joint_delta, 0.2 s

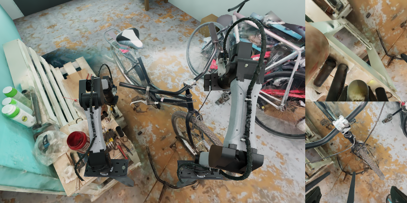R joints -12 78 99 -83 -6 -10, 283 -271 564, 47 0 -89, 0 -100 0, 93. L joints 9 147 96 -39 -1 16, 441 298 129, 1 2 -100, -13 -99 -2, 23. Camera -139 -25 1111, 53 3 -85, 2 -100 -3

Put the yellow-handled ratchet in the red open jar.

L537296333542543530477
